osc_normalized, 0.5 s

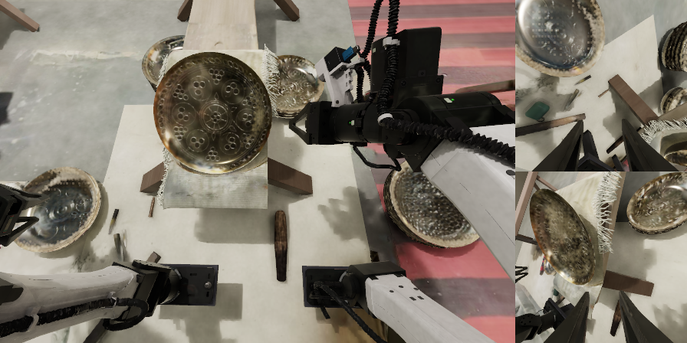R 298 -80 339, 44 56 -70, 31 -83 -47, 39. L 145 469 254, 38 -5 -92, 81 -46 36, 50. Camera 57 -2 708, 36 2 -93, 1 -100 -1

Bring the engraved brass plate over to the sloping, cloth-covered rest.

[0.055, 0.071, -0.074, 0.008, -0.008, 0.003, 0.18, -0.467, 0.456, -0.473, -0.182, -0.109, 0.628, 0.29]
